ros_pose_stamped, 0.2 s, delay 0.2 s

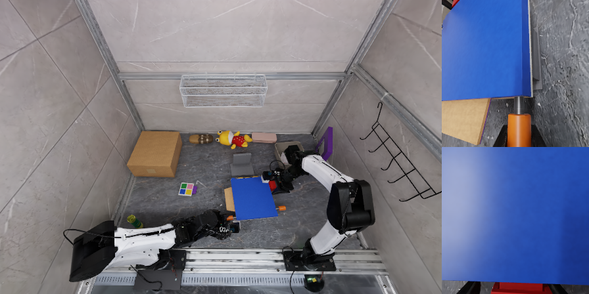R 288 -185 109, -7 49 -87, 99 12 -1, 59. L 148 32 93, 49 -65 -58, -81 -8 -59, 18. Camera -122 54 892, 65 1 -76, 1 -100 0
right_pose: {position: {x: 0.2879, y: -0.1848, z: 0.1091}, orientation: {x: -0.641, y: -0.723, z: -0.166, w: 0.198}}
right_gripper: {position: 0.0591}
left_pose: {position: {x: 0.1484, y: 0.0318, z: 0.0933}, orientation: {x: 0.575, y: -0.677, z: 0.458, w: 0.029}}
left_gripper: {position: 0.0181}

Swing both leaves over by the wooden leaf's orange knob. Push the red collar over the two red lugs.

right_pose: {position: {x: 0.2955, y: -0.2231, z: 0.1187}, orientation: {x: -0.640, y: -0.726, z: -0.160, w: 0.195}}
right_gripper: {position: 0.0603}
left_pose: {position: {x: 0.1483, y: 0.0324, z: 0.0965}, orientation: {x: 0.578, y: -0.675, z: 0.459, w: 0.026}}
left_gripper: {position: 0.0000}
